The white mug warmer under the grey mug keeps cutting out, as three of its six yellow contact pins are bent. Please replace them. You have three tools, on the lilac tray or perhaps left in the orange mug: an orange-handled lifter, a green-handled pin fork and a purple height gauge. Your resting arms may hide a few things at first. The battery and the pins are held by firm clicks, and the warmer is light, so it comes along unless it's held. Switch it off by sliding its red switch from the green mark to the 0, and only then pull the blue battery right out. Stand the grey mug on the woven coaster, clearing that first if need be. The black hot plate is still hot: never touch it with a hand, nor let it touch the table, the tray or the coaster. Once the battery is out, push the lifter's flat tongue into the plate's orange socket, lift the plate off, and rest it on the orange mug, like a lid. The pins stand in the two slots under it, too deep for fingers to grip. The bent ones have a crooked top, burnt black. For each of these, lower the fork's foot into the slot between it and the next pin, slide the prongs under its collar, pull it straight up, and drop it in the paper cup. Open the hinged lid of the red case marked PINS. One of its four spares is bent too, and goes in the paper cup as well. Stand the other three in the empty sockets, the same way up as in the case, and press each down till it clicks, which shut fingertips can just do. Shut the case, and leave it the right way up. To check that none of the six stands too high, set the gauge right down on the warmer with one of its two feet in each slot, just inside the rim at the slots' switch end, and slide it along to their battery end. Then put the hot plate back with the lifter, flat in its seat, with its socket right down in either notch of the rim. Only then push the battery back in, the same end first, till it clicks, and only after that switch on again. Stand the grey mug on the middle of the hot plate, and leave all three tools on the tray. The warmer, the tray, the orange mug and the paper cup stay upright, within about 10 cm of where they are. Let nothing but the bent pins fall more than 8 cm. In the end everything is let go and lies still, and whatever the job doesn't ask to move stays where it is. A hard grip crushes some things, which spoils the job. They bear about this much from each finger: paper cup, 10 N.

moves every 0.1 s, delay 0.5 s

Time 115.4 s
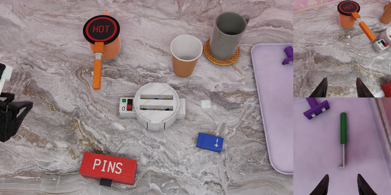C564 R601666327510586549597501477044 L425644319534566567590497457046

R500514509
R499512506
R499512505
R499513505
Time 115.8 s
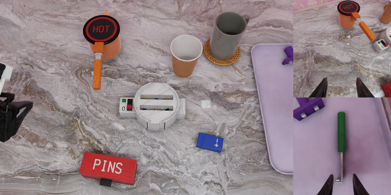C564 R603673332510587549597501477031 L425644319534566567590497457046

R499514505
R498514504
R498511502
R497508501
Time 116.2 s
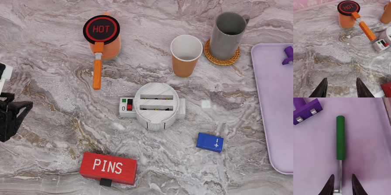C564 R604675334511586550597501477029 L425644319534566567590497457046

R497507500
R497508500
R497508499
R497507499
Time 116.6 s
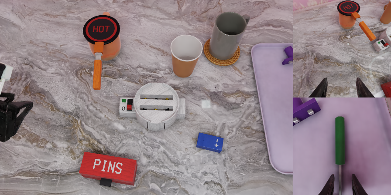C564 R605677336511586550597501477029 L425644319534566567590497457046

R498505499
R499502499
R500502499
hold
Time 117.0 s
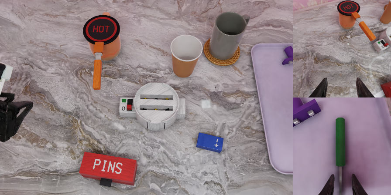C564 R605678336510586550597501477029 L425644319534566567590497457046

hold
hold
hold
hold
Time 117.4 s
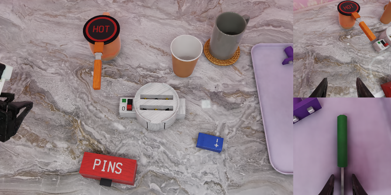C564 R604679336510586549597501477029 L425644319534566567590497457046

R500500499500500500471 L510498500499505499500
R500500499500500500471 L519496500498511499500
R496488498501499500490 L532492501497517497500
R492475497502497500500 L540486501497522496500
R478471495505492500500 L542486501496523496500
R466469493509487500500 L541486499496523496500
R465479492508486500498 L532489497497518497500
R460488488508484501498 L532488496498518497500
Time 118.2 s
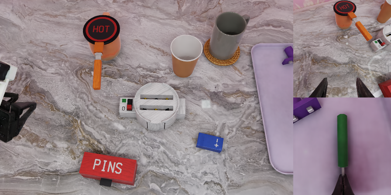C564 R604679336510586549597501477003 L428643319538567564588496452046

R459489490509483501498 L534489496497519496500
R463488493510484501498 L530490497496517496500
R462484496512483501498 L531490497496518496505
R460482497514482500498 L533489496496519496505
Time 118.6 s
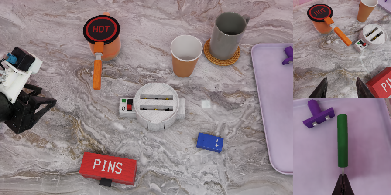C564 R599671335508583554599501483003 L440641321553568550574490434046

R462484496512483500498 L531489496497518496500
R461483496513482501498 L532489496496518496500
R460482496513482501498 L532489495496519496500
R463485495512484501498 L530490495496518496500
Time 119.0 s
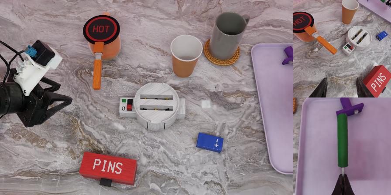C564 R588670331499580559600502498003 L449638321562568538562486423047

R461484494512483501498 L531490494496519496500
R460483494513483501498 L532490493495519496500
R464485495512484500498 L529490493495518496500
R462484494513483501498 L530490493495518496505
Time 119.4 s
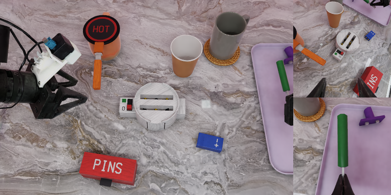C564 R577667329489574566599502514003 L459636321569568524547483414050

R460483494514483501498 L531490492494519496505
R463484494512484501498 L528491492494518496500
R462483494513484501498 L525492491494516496500
R461482494514483501498 L520493489494514496500
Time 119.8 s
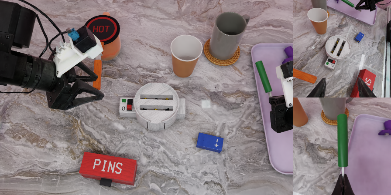C564 R565664327478568570595500530003 L469633322574567509530479407050

R465484493513485501498 L516493490494512497500
R464482493514484501498 L511495490495508497500
R462480494515484501498 L505497491495505498500
R465482494514485501498 L502498491496503498500
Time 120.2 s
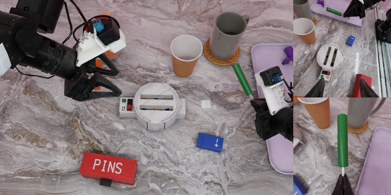C564 R554661324466561571589497545003 L478631323576565494513476404055

R464482494514485501498 L502498493496503498500
R464482494514485501498 L502498494497502498500
R467484494513487501498 L502498494496502498500
R465483494514486501498 L502498496497502498500
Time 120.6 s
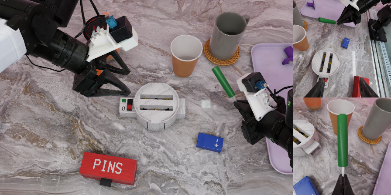C564 R543659322455555570581493558003 L482630322576564486504474403055

R464481494515486501498 L502499497
R468483495514487501498 L501499498
R470481496514488502498
R472478499514489502498
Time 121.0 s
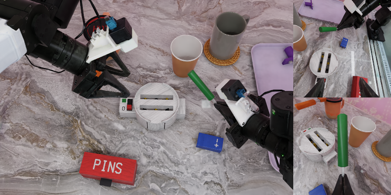C564 R531656319442548566570487570003 L482630321576563484502473404055

R472477498513489503498
R474476500513490503498
R481476502512493504498
R483477501510493504498
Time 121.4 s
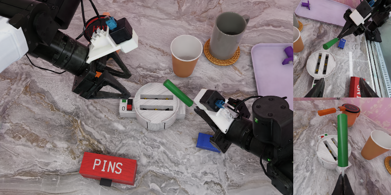C564 R521655316433543561559481579003 L483629320576562481501470404055

R485479501509494503498
R484479500509494503498
R484481500508494503498
R486482500508494503498
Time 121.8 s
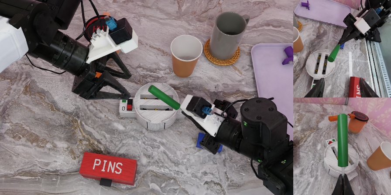C564 R514654315428540556551476583003 L483629320576562481500470405055

R486482501508494504498
R487482500508494504498
R489482500507495504498
R492482500506496504498
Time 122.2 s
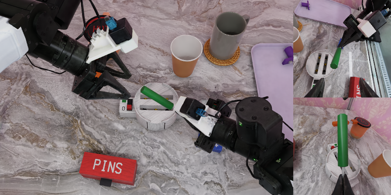C564 R510652315425537555547472584003 L483629320577562481500470405055

R493482501506497504498
R494483501505497504498
R494484501505497503498
R495485501505498503498
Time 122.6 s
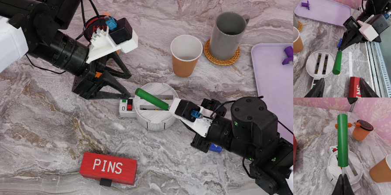C564 R508652315423536553544470585003 L483629320577562481500470405055

R497490500503499502498
R499494499
R500496499
R501498500
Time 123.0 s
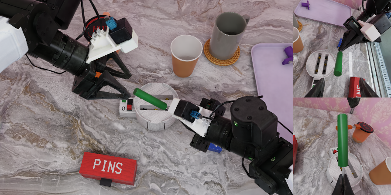C564 R507651315422535552543469585003 L483629320577562481500470405055

hold
hold
hold
L509508498500499501495
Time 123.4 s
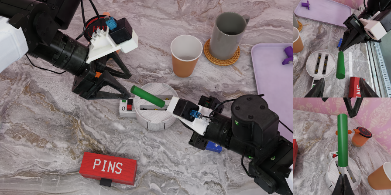C564 R506648315421531552543467584003 L483629320577562481500470405055

L517516496500499502495
L523524494500499502493
L521526495499497503500
L514519500500496502500
L511514503501496502500
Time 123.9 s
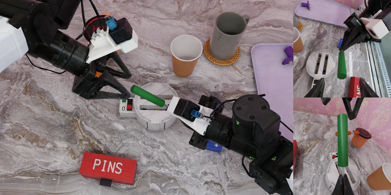C564 R506647315420531552543467584003 L483629320577561481500471404054

L509513503501496502500
L508515501500497502500
L506514499499497502500
L504513500499497502500
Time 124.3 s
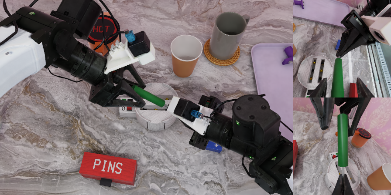C564 R506647315420531552543467584003 L491635317576562479498470405047

L503513501499497502500
L504514500499498502500
L504515499499498502500
L505516499498498503500
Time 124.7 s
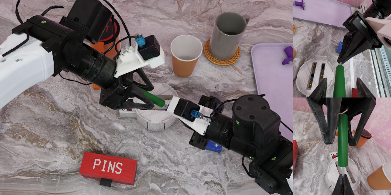C564 R506647315421531552543467584003 L495637318576562481499472404047

L503516499498498503500
L501514500498498503500
L498514501497497503500
L497515501497497503500
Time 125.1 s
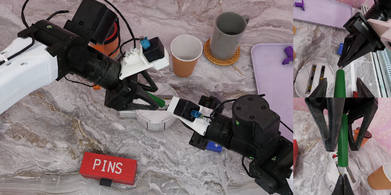C564 R506648315421531552543467584003 L497638317577562482499473404047

L497515500497498503500
L496514500497498503500
L497511500498498503500
L498507501
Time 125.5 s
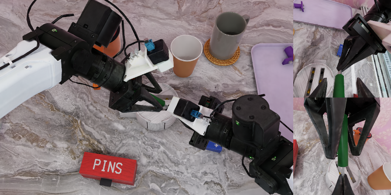C564 R506648315421531552543467584003 L498639317577562482499474404047

L499503501
hold
hold
hold
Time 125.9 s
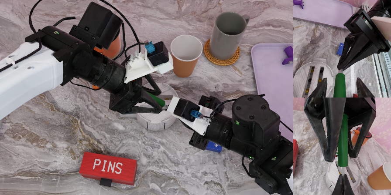C564 R506648315421531552543467584003 L498641317576562482501472404047

hold
L500500499500500500460
L500500499500500500460
L500500499500500500475
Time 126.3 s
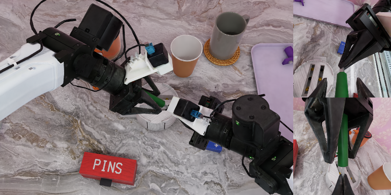C564 R506648315421531552543467584003 L498642317575563483502472404047

L500500500500500500486
L500499500500500500486
L500500500500500500486
hold
hold
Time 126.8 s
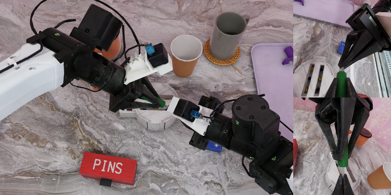C564 R506648315421532552542467584003 L498642317575563483502471404015

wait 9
R499499500501500501522
R499499500501500501522
R500499500501500500516
R501504499
R501506499
R501506499
R512507493
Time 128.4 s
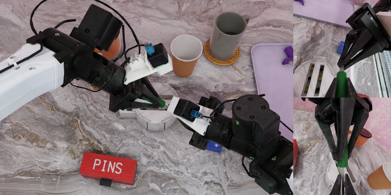C564 R506647315421531552543467584015 L498642317575563483502471404016

R523507488
R529515489495495497507
R531525495491491496507
R521539504485485494515 L499499501503504503490
R510546506481480494512 L497499502507507505490
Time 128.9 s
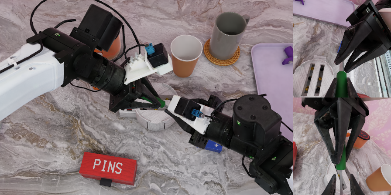C564 R506646315420529553543467584023 L498642317575564483502471404016

R502543509480476495516 L495498504512511509490
R500534510483475497511 L494495505516514511490
R501532509483475498516 L493495505519516513490
R502533504482475498511 L491497503518517514490
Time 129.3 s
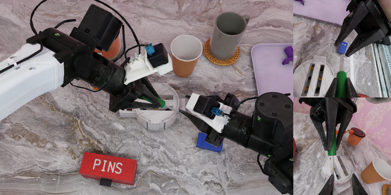C564 R515647317420530552543468584032 L498642317575564483502471404016

R502527495485481499506 L491500501513513512490
R503524489485483500507 L490500501513513513490
R503522487485485500506 L489500502514514513490
R503517490487489500500 L492498502512511510490
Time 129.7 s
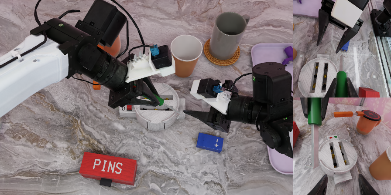C564 R518659325416543532528483595053 L497642319569570483495481402016

R503512487490492501500 L491498503513512511490
R502507481492495501500 L490498503514513513490
R501505484493496502500 L490496505517516514490
R501505487493497502500 L490496506518517515490
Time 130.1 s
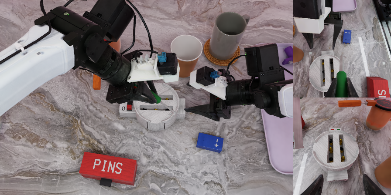C564 R519665331413548513511492599066 L495642320558580485484494402016

R501504488493498502500 L488497506519517516490
R501504490494499501500 L487498507519517517490
R501503494496499501500 L486497507519517517490
R501503496 L487496508519517517490
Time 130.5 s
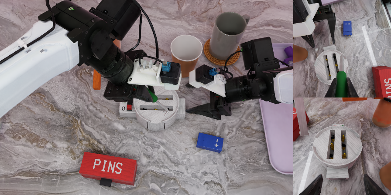C564 R519668331413549506505496600067 L493642322549587490472504404016

R501503497 L487495509519517516490
L487494509519517516490
L488492509518515514490
L489491508516513513490
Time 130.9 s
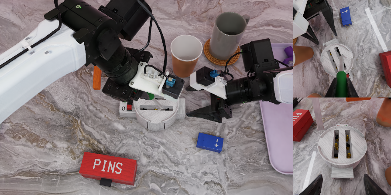C564 R519668329412548503503500600067 L492642323536593499456516412016

L491490506512509509490
L493489505509505505490
L494489504506503502490
L496489502505502501490
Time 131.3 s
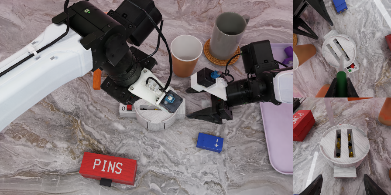C564 R520669328412548501502502600067 L489643325523597510439522424016

L496489501504501500490
L496489500504501500490
L497490500
L498492499
